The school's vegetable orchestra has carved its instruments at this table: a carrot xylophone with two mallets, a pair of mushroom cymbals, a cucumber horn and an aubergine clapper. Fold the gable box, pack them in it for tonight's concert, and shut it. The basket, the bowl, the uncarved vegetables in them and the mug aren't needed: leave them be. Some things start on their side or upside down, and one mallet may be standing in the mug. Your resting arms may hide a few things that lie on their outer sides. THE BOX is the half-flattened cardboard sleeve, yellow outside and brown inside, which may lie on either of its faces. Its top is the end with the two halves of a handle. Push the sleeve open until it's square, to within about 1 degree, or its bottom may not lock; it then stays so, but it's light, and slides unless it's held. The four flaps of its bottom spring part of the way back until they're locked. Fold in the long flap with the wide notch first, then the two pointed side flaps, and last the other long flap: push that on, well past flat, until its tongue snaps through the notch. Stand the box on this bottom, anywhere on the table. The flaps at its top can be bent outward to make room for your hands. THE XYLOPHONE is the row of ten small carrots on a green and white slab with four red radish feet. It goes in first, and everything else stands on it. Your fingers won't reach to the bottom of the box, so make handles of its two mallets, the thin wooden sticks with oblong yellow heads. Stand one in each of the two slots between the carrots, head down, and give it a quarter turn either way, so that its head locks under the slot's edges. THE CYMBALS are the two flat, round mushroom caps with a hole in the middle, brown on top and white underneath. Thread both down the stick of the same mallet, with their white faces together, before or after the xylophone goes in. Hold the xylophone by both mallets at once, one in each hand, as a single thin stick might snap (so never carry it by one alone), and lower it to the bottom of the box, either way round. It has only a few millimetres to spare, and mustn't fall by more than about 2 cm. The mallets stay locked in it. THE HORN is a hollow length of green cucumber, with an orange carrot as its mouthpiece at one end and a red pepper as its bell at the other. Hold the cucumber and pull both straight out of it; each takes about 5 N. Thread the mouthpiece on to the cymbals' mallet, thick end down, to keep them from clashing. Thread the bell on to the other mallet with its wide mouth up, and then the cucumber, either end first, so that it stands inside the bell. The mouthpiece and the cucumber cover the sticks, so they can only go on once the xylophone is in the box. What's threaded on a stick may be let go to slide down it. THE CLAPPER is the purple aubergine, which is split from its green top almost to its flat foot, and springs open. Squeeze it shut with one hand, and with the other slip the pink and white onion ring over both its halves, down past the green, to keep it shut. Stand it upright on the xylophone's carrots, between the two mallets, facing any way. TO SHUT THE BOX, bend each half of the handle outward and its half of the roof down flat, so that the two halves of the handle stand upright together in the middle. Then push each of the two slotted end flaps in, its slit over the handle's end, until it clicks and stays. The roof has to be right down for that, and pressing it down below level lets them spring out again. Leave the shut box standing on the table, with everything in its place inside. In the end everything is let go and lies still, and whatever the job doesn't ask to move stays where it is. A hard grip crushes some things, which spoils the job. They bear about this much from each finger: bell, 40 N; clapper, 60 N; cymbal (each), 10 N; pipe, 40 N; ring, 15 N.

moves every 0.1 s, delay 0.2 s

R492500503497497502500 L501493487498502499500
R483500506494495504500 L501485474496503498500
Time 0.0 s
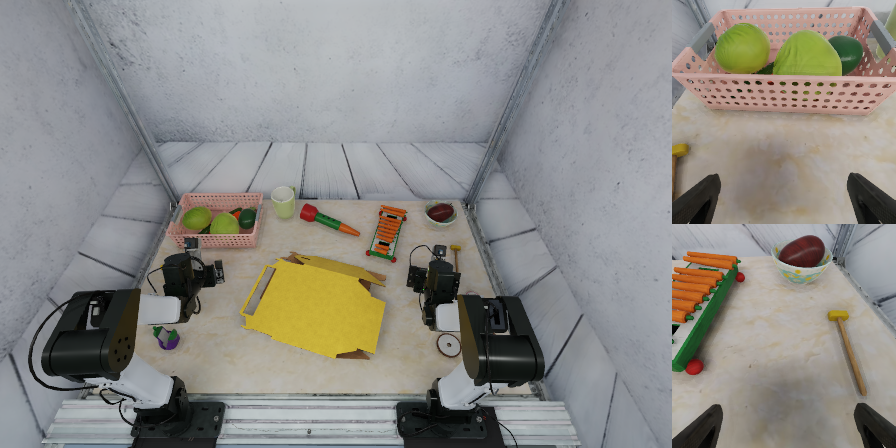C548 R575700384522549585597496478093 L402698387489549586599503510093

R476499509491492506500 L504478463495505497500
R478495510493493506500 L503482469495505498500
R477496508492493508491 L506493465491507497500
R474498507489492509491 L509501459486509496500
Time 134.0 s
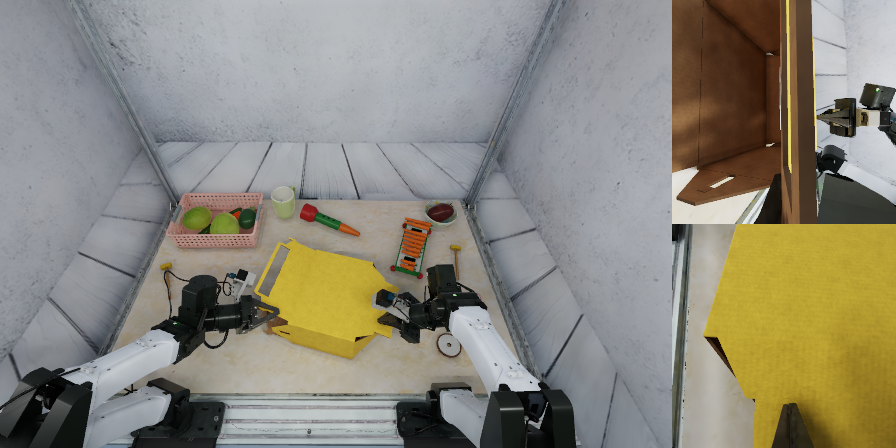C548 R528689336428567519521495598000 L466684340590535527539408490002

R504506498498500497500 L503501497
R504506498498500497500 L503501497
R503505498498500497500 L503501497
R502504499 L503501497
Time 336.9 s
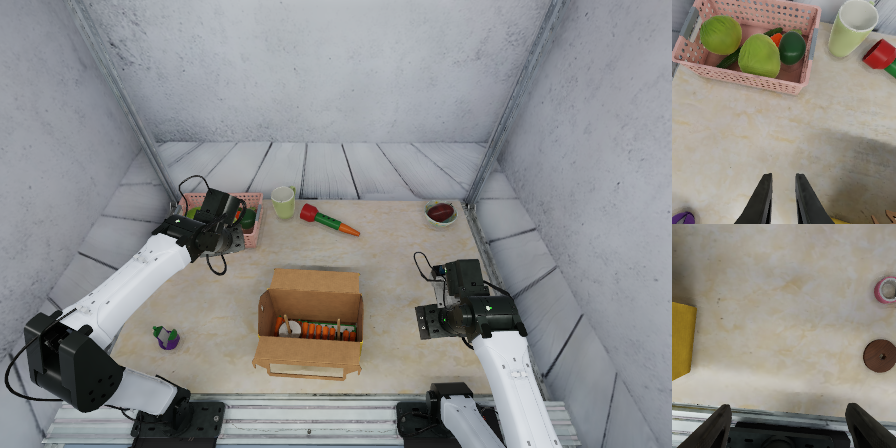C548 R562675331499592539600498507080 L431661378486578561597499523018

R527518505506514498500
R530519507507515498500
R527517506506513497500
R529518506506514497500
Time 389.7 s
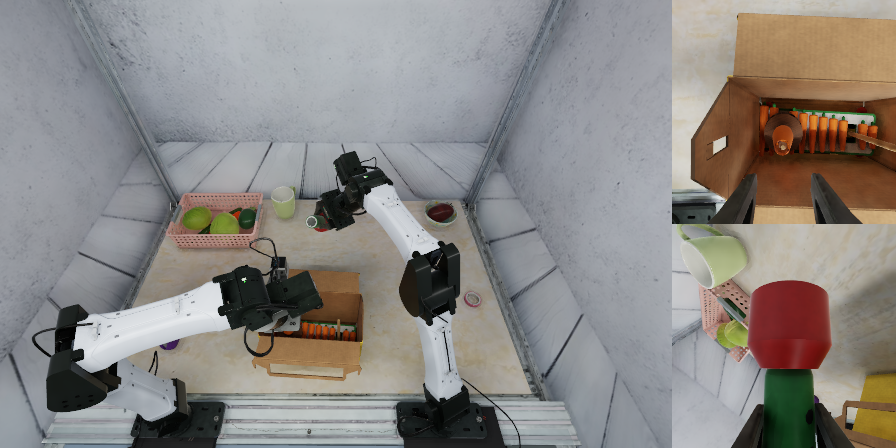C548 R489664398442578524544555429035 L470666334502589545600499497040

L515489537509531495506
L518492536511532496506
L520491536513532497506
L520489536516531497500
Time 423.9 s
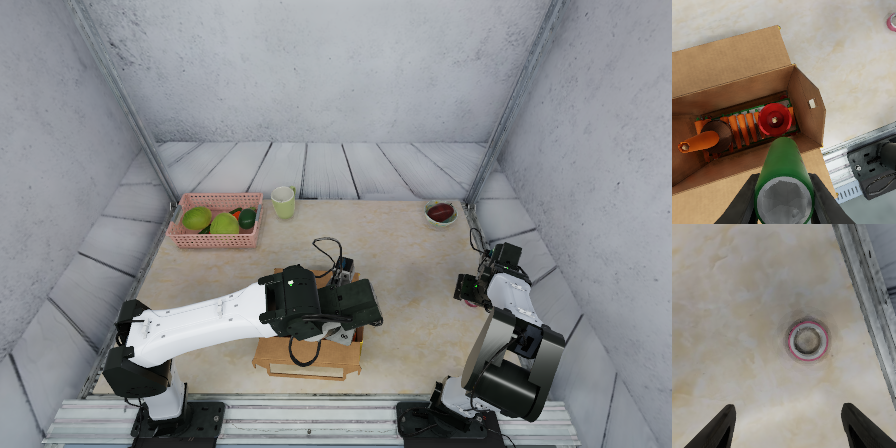C548 R598699360512591538593503463074 L501654322518588544594498467034

R514509503500509496500 L498500501
R514509503500508496500
R513509502500508496500
R514508503501507496500
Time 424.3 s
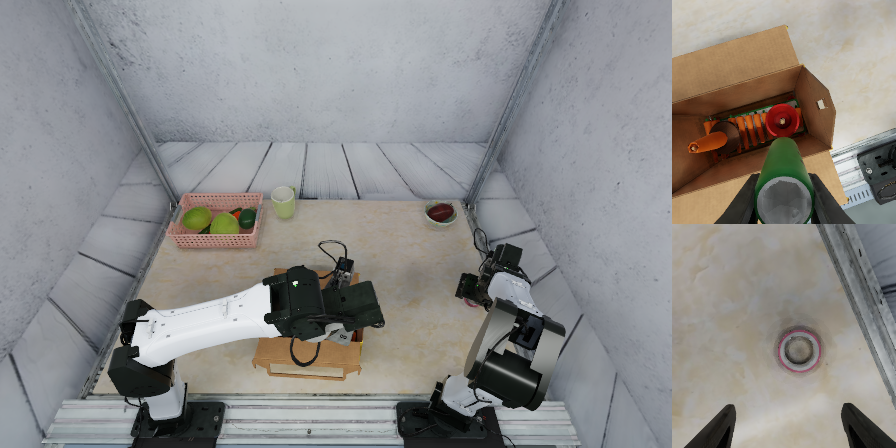C548 R601702361515591538591503458074 L500654323515588545594501467034

R512505502501506496500
R510504500500505496500
R508503499500504496500
R508502499500504497500
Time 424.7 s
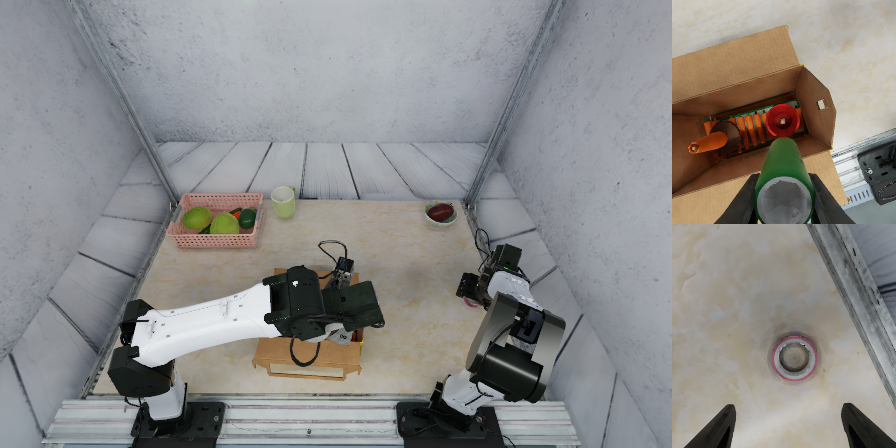C548 R603703362516591538589503455074 L500654323515588545594501467034

R507503499500503497500
R507503498500503497500
R506503498500503497500
R504503498
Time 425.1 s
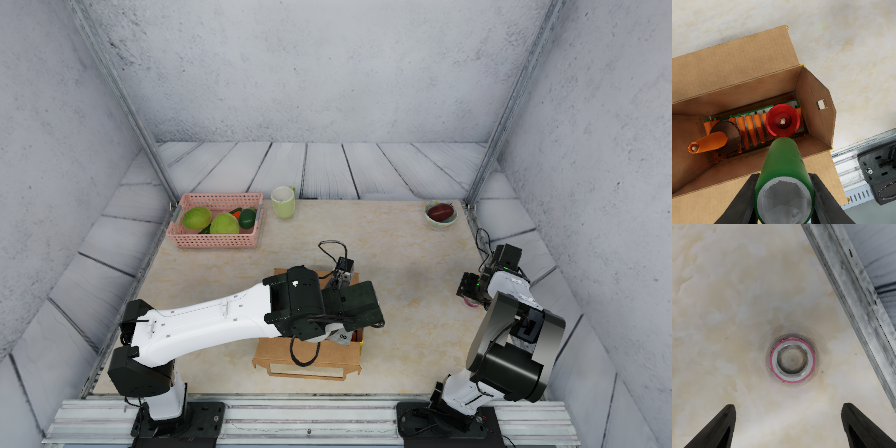C548 R604703362518591538588502453074 L500654323515588545594501467034

R502502498
hold
hold
hold
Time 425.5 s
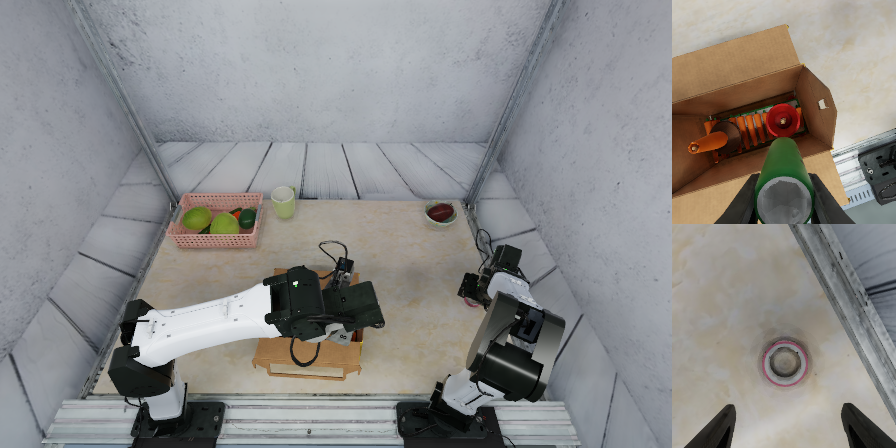C548 R605703362520590538587500451074 L500654322515588545594501467034

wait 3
L501500508498500500500
L503502517496499501500
L505503524494499501500
L509505526493500502500
L508509517494502503500
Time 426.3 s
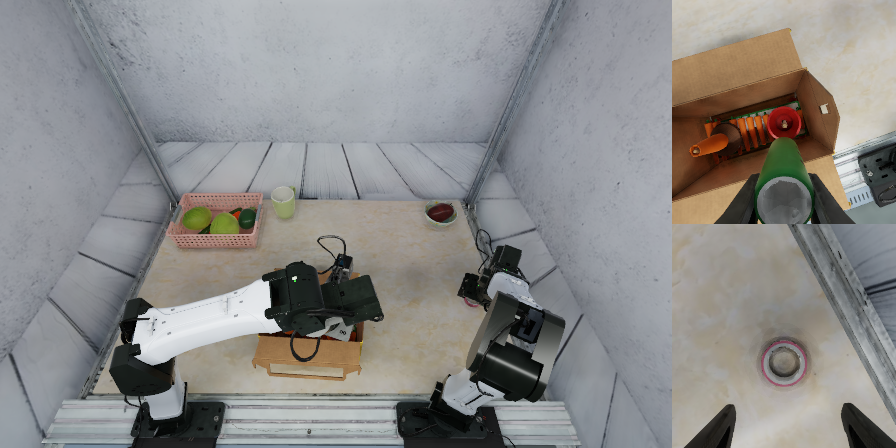C548 R605703362521590537587500451074 L501653327516588544595499469034

L507509510495503504500
L504510503496503503500
L504511501497503502500
L502513500497502502500
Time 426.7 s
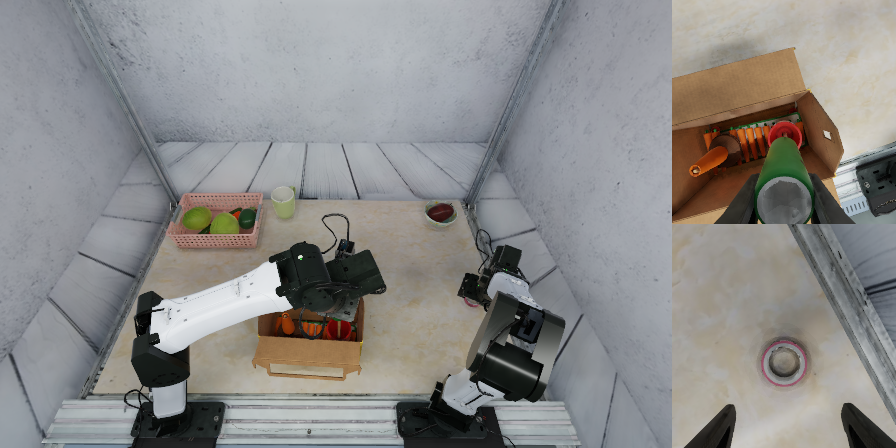C548 R605703362521590537587500451074 L502654332515590541595498469034

L502515500498502502500
L503512501
L503510501
L503508501
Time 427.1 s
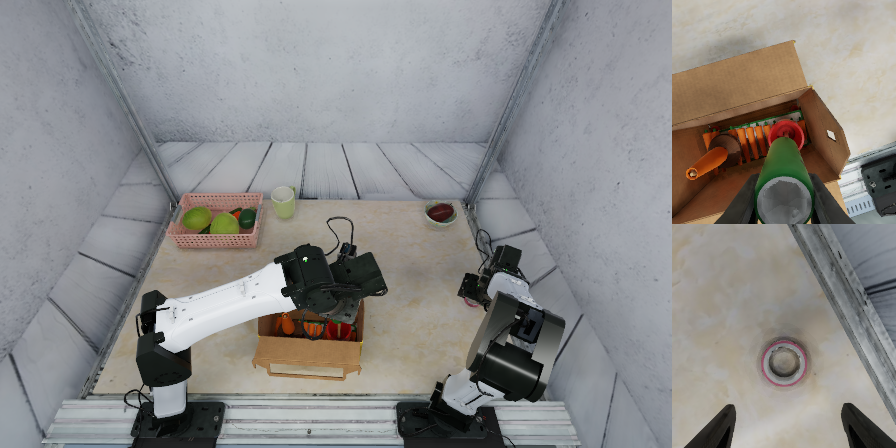C548 R605703362521590537587500451074 L502658332512591540595501468034

L503507501
L502510501
L502514501499500497500
L502510501499500497500
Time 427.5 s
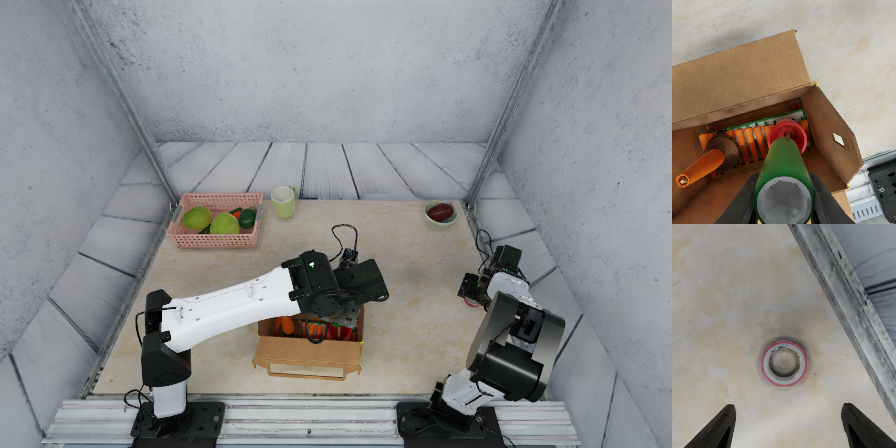C548 R605703362521590537587500451074 L503663332511591539595502468034

L504510501499500496500
L505509502500500496500
L503511501500500497500
L504505501500500497500
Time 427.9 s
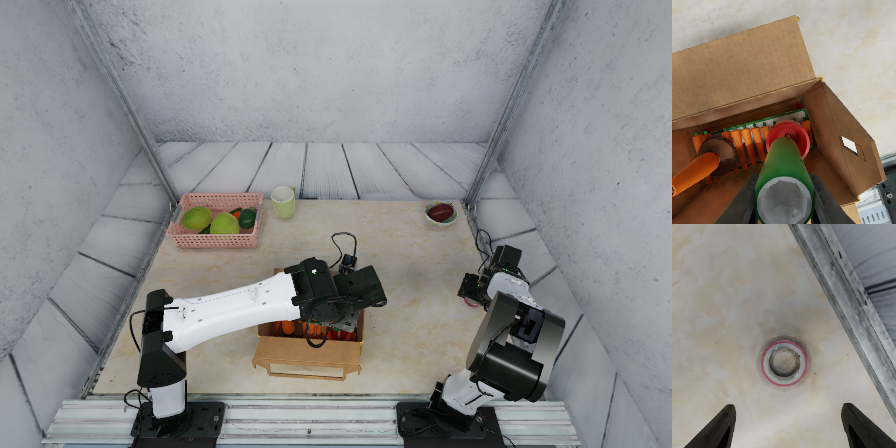C548 R605703362520591537587500451074 L502668332511591539595502468034

L504502502500500496500
L503501501500500496500
L502504501
L501505501
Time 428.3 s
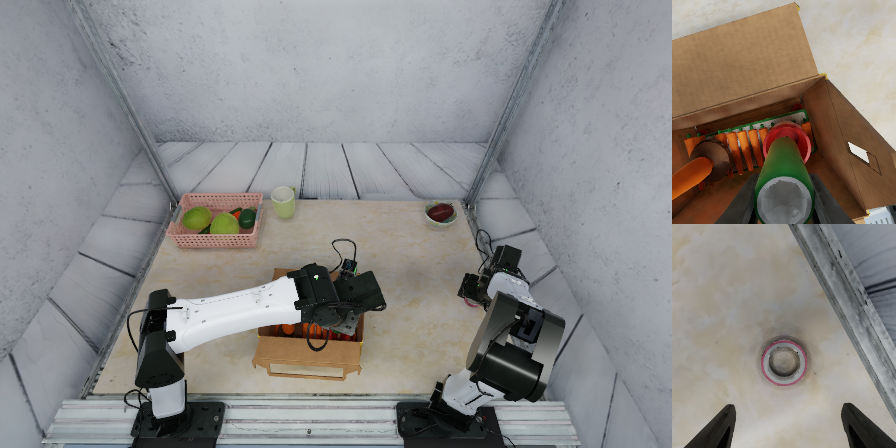C548 R605703362520591537587500451074 L503672332512591539595502468034

L502505501
L502503501
L502500501
L502497501
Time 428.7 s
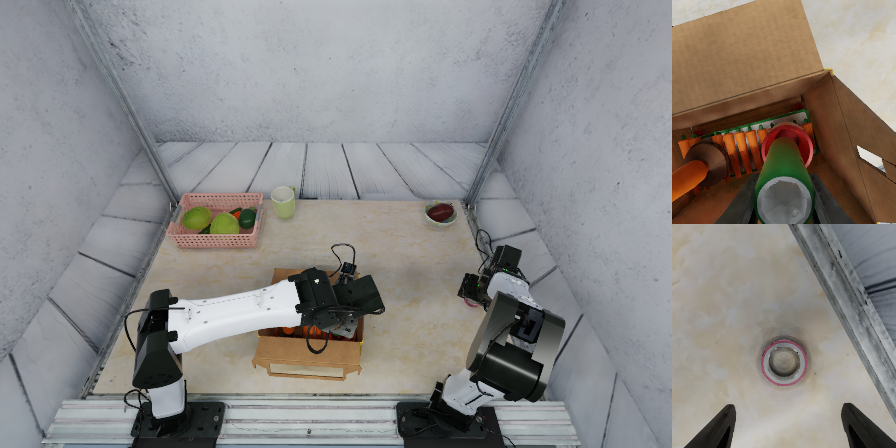C548 R605703362520591537587500451074 L502675332511591539595502468034

L501496501
L501495501
L500495500
L500496500
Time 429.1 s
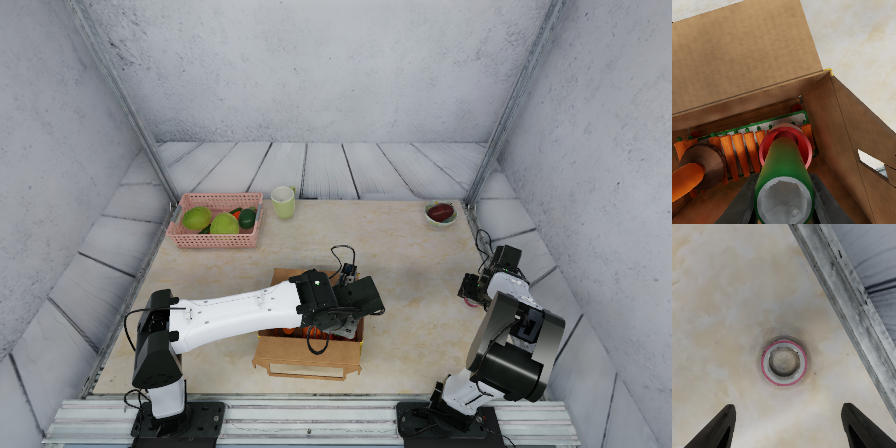C548 R605703362520591537587500451074 L503675332512591539595501468034

L500497500
hold
hold
hold
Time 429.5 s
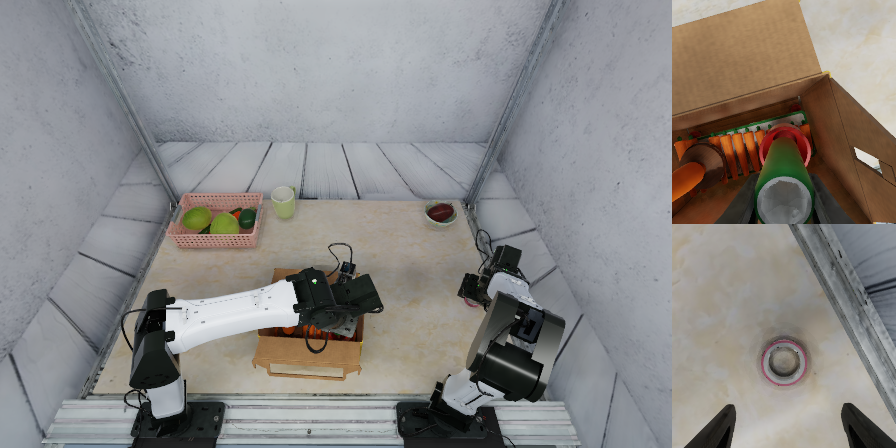C548 R605703362520591537587500451074 L503674332513591539595500468034

hold
L501500500500501500514
L501500500500500500512
L501500500500500500507
